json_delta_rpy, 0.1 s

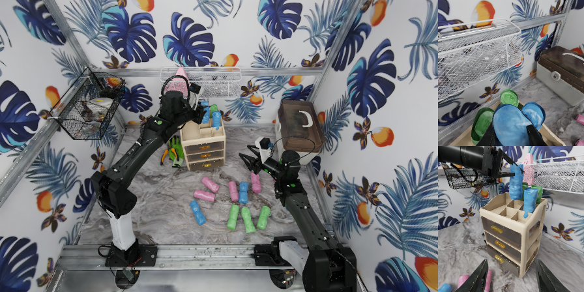R 330 -168 290, 66 75 -7, 75 -66 -3, 55. L 506 2 377, 76 -58 -29, -61 -79 0, 26. Camera -116 -58 886, 62 0 -78, 0 -100 0

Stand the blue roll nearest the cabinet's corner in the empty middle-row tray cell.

{"right": {"position": {"x": -2.9, "y": 5.7, "z": -9.7}, "rotation": {"roll": -3.1, "pitch": 2.0, "yaw": 1.0}, "grip": 0.57}, "left": {"position": {"x": 0.5, "y": -0.3, "z": -6.6}, "grip": 0.00}}
